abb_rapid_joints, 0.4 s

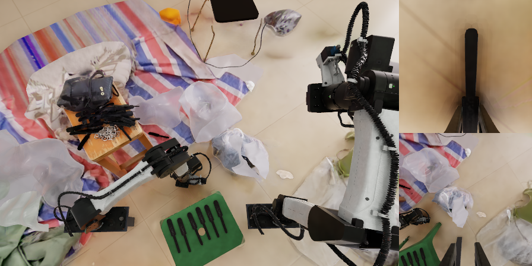R joints -12 77 99 -84 -5 -11, 276 -352 309, 47 0 -88, 2 -100 1, 20. L joints -53 182 90 3 2 48, 200 33 -379, -1 -4 -100, -98 19 0, 18. Camera -33 -48 837, 38 0 -92, -2 -100 -1
T_ROB_R: MoveAbsJ [-11.6,77.2,98.8,-84.0,-5.0,-11.5], vmax, fine, tool0;
T_ROB_R: g_MoveTo 20.4;
T_ROB_L: MoveAbsJ [-53.5,182.1,90.1,3.3,1.6,47.6], vmax, fine, tool0;
T_ROB_L: g_MoveTo 17.5;

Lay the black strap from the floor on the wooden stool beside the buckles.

T_ROB_R: g_MoveTo 20.0;
T_ROB_L: MoveAbsJ [-52.7,175.5,82.0,4.9,2.2,47.9], vmax, fine, tool0;
T_ROB_L: g_MoveTo 0.0;
